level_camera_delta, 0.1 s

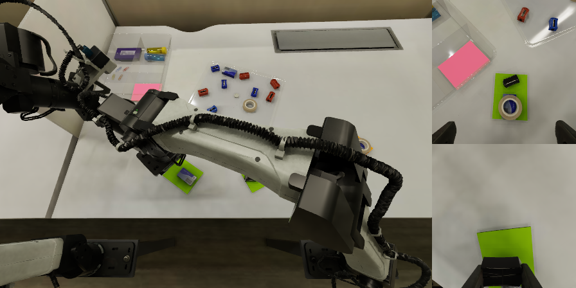R -141 470 173, -17 98 11, 69 4 73, 34. L -271 392 308, 46 77 45, 70 0 -71, 93. Camera 541, -2 91 42, 100 3 0

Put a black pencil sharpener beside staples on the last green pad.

R503512501503503497489 L500500500500500500501
